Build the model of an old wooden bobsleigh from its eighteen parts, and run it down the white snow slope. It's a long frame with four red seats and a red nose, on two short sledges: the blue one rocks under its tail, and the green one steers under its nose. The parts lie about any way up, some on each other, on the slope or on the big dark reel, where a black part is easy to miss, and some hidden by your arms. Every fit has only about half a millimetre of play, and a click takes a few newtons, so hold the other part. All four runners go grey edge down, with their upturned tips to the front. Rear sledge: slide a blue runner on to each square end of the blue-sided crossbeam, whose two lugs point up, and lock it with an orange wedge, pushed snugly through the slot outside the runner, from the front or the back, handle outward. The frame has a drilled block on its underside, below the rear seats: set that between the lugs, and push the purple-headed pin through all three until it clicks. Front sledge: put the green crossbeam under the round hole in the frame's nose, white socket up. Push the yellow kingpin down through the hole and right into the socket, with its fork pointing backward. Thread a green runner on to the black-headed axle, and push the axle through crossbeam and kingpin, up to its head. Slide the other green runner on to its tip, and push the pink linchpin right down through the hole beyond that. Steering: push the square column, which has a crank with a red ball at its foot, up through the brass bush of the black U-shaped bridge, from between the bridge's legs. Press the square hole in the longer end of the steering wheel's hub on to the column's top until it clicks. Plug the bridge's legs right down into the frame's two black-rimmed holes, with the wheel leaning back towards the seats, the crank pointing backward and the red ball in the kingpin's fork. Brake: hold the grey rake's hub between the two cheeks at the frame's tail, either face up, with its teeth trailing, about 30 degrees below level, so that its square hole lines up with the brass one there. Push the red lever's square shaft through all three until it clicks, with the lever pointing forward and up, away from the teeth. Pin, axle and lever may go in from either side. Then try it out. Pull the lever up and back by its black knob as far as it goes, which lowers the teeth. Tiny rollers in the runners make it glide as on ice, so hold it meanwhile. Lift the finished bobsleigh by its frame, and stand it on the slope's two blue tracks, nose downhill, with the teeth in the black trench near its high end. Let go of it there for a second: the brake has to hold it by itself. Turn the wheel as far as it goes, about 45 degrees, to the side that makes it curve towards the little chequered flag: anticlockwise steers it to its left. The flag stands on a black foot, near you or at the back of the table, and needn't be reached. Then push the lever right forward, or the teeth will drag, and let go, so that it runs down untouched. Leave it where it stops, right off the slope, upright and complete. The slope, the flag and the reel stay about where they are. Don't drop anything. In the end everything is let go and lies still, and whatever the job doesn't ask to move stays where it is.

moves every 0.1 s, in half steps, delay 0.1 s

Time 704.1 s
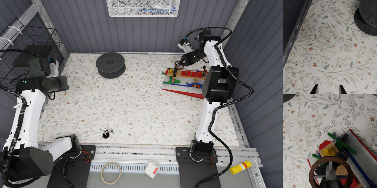C556 R555668418450581532576523561014 L401651369488576563598500519028

R510502492
R510502492
R510502492
R510502492
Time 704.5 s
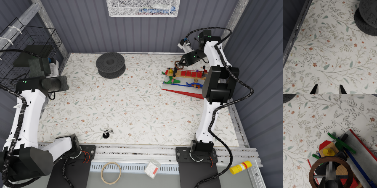C556 R555668418450581532576523560014 L401651369488576563598500519028

R510502494
R508502494
R506502494
R504502494
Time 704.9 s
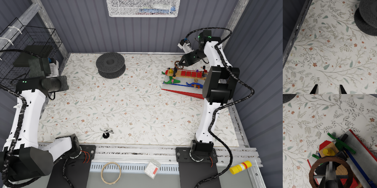C556 R555668417450580533576522561014 L401651369488576563598500519028

R504502494
R502502494
R502502494
R502502494
R504500496
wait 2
R502500498498500498523
R500500498498500498523
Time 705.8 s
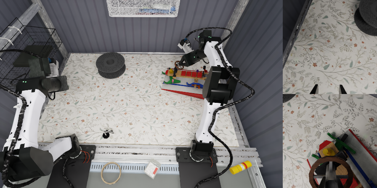C556 R556668417452581533577521561016 L401651369488576563598500519028

R498498500498500502518
R488488511506498510500
R487484515509498512500
R485484515508498510500
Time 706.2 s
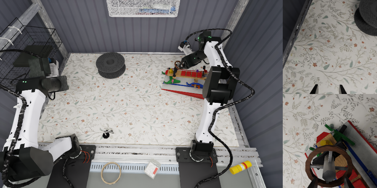C556 R557670415456585529578520559036 L401651369488576563598500519028

R487486515508498510500
R489488513506498508500
R492490510504500506500
R496494508
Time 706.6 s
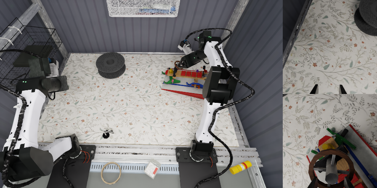C556 R556669416453583531577521560036 L401651369488576563598500519028

R500496506
R500496506
hold
hold
